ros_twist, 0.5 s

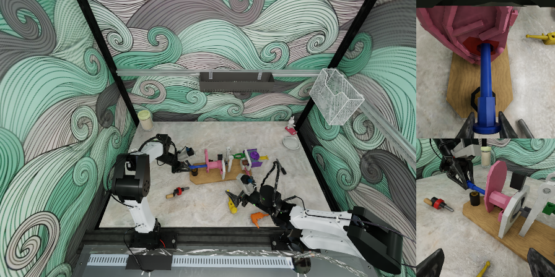R 212 -48 124, 63 72 -29, 75 -66 1, 95. L 327 173 81, 2 -71 -70, -98 -16 13, 29. Camera -132 66 861, 65 1 -76, 1 -100 0

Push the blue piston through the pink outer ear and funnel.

right_twist: {linear: {x: 0.000, y: 0.000, z: 0.000}, angular: {x: 0.00, y: 0.00, z: 0.00}}
right_gripper: {position: 0.096}
left_twist: {linear: {x: 0.000, y: -0.003, z: 0.000}, angular: {x: 0.00, y: 0.00, z: 0.00}}
left_gripper: {position: 0.000}
